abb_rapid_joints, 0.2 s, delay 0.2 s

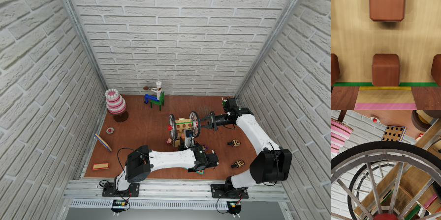R joints 5 87 77 -61 -66 84, 293 -125 250, 4 92 -39, -91 -12 -39, 28. L joints -79 116 98 -75 -69 -90, 227 -41 199, 91 19 -37, 19 -98 -4, 31. Camera -115 67 889, 62 0 -79, 1 -100 1
T_ROB_R: MoveAbsJ [4.9,87.3,76.6,-61.4,-65.9,83.6], vmax, fine, tool0;
T_ROB_R: g_MoveTo 27.6;
T_ROB_L: MoveAbsJ [-79.2,115.9,98.0,-74.6,-69.0,-90.2], vmax, fine, tool0;
T_ROB_L: g_MoveTo 30.9;

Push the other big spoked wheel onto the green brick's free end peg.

T_ROB_R: MoveAbsJ [6.4,84.8,74.9,-58.6,-64.8,87.0], vmax, fine, tool0;
T_ROB_R: g_MoveTo 0.0;
T_ROB_L: MoveAbsJ [-79.2,116.0,98.0,-74.3,-69.0,-90.1], vmax, fine, tool0;
T_ROB_L: g_MoveTo 0.0;
